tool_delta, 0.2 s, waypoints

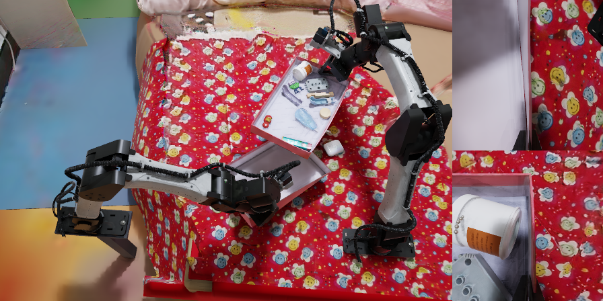R 290 833 679, -50 83 24, 50 5 86, 2. L 131 937 294, 58 80 12, 50 -24 -83, 4. Camera 1023, 1 89 45, 100 -1 0

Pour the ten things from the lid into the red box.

R500502500499500500498 L505507499495502500496
